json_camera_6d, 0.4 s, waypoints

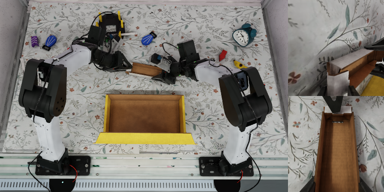R 49 -99 932, -76 6 65, 19 -93 31, 51. L -71 -123 923, 72 17 68, 70 -10 -71, 25. Camera 867, 1 -31 -95
{"right": {"position": [0.049, -0.099, 0.932], "rotation": [-0.623, -0.363, -0.693, 0.194, -0.930, 0.313], "gripper": 0.051}, "left": {"position": [-0.071, -0.123, 0.923], "rotation": [0.056, -0.980, 0.191, 0.695, -0.099, -0.712], "gripper": 0.025}}

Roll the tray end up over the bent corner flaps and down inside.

{"right": {"position": [0.049, -0.099, 0.932], "rotation": [-0.623, -0.363, -0.692, 0.196, -0.930, 0.312], "gripper": 0.047}, "left": {"position": [-0.068, -0.125, 0.922], "rotation": [0.050, -0.984, 0.171, 0.709, -0.085, -0.700], "gripper": 0.025}}
